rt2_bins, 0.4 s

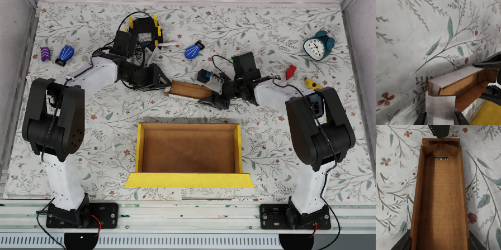R 382 -44 13, 15 75 -64, 98 -19 0, 51. L 406 79 37, 9 -71 -70, -12 -70 70, 25. Camera -6 11 867, 31 -1 -95, 1 -100 1

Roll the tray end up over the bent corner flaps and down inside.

0 128 128 128 128 128 128 122 128 129 129 128 128 128 184
